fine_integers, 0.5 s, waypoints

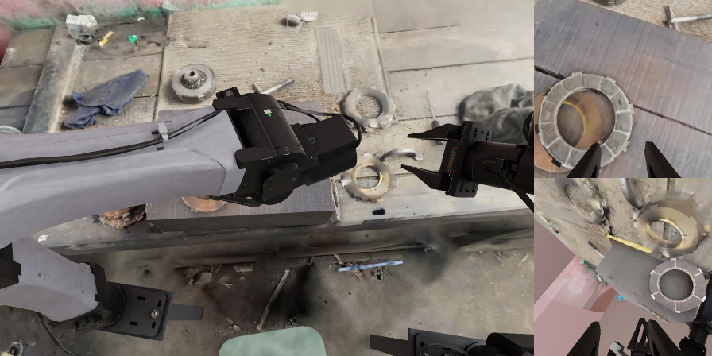R 293 -173 152, 43 66 -62, -85 6 -53, 46. L 247 89 139, 47 30 -83, 52 -86 -1, 41. Camera 24 2 597, 40 11 -91, 14 -99 -5
29278,-17260,15206,-17032,14545,1330,4575,24658,8945,13886,-27533,-7640,-8314,4070

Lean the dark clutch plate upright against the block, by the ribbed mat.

29283,-17243,15219,-17029,14537,1342,4580,25062,8900,14766,-26708,-7183,-9371,4030
